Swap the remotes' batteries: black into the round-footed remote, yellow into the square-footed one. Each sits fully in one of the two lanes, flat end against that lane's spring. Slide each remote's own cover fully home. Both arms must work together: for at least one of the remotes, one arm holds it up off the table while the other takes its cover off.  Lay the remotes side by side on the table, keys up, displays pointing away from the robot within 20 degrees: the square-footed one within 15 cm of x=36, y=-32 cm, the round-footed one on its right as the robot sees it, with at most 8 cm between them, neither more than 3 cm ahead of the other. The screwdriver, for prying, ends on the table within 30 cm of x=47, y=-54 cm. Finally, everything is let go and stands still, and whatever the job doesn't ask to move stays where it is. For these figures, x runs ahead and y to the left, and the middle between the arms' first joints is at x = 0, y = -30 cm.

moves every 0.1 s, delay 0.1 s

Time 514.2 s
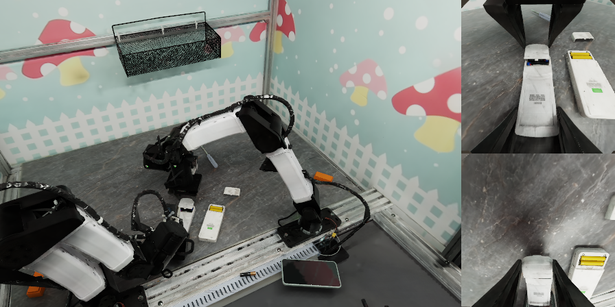C539 R464682416503599513599499484045 L459688386513556582599501484052

R501501498
R500501498
hold
hold
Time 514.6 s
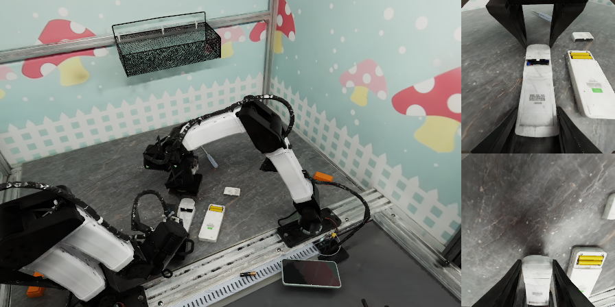C539 R465682416504599512599498484045 L459688386513556582599501484052

hold
hold
hold
R500501499
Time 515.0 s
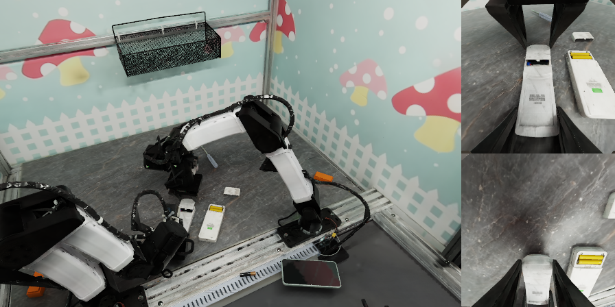C539 R465682416503599512599498484045 L459688386513556582599501484052

R500502497
R500503496
R500503495500499499490
R500503495
R499503496
R500504497
R500505498
R500507498
R500508498
R500510498
